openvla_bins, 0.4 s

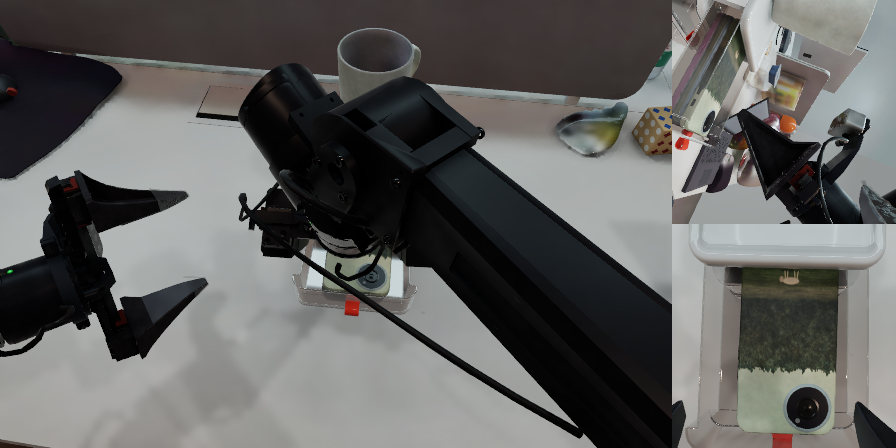R 15 13 487, 4 16 99, 100 7 -5, 87. L -138 18 431, 82 -33 46, -3 -84 -54, 88. Camera 601, 0 -59 -81

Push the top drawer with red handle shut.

127 133 120 128 128 129 254 128 128 128 128 128 128 254
